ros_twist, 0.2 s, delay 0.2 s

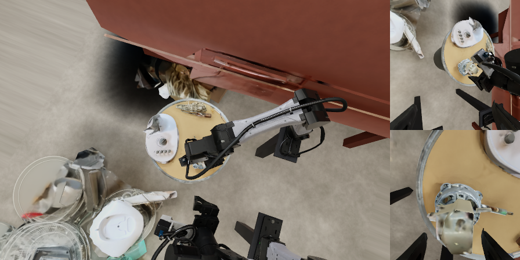R 322 -6 97, 14 11 -98, 66 -75 1, 65. L 305 192 296, 41 -41 -82, -2 -90 44, 92. Camera 318 133 991, 8 -24 -97, -95 -32 0

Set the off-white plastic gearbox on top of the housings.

right_twist: {linear: {x: -0.026, y: -0.020, z: 0.183}, angular: {x: 0.04, y: -0.01, z: 0.00}}
right_gripper: {position: 0.066}
left_twist: {linear: {x: 0.000, y: 0.000, z: 0.000}, angular: {x: 0.00, y: 0.00, z: 0.00}}
left_gripper: {position: 0.092}
